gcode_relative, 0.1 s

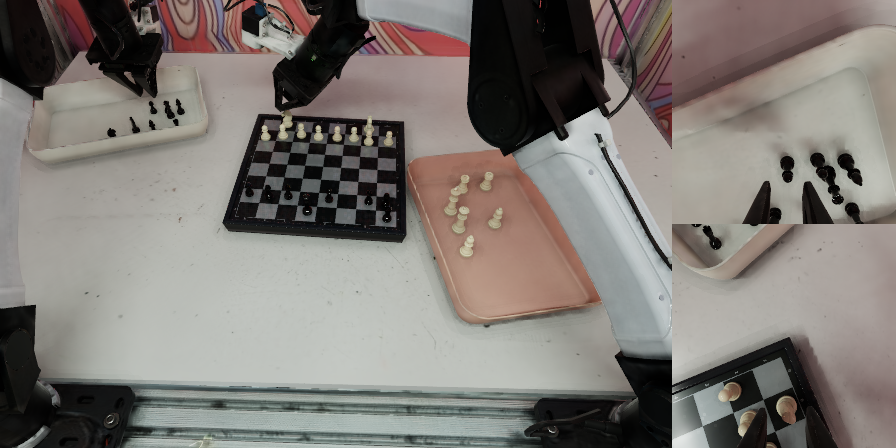R 475 90 70, 25 52 -82, 90 -44 -1, 24. L 531 336 49, 18 -1 -98, -5 -100 0, 19. Camera -141 -8 483, 66 2 -75, 3 -100 0

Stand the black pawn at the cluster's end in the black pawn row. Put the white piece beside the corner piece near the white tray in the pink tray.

T1 G91 G1 X0.1 Y-0.5 Z-3.3 A0.0 B0.0 C0.0 S23.7
T2 G91 G1 X0.1 Y-0.4 Z-2.4 A-0.1 B-0.2 C0.0 S17.4
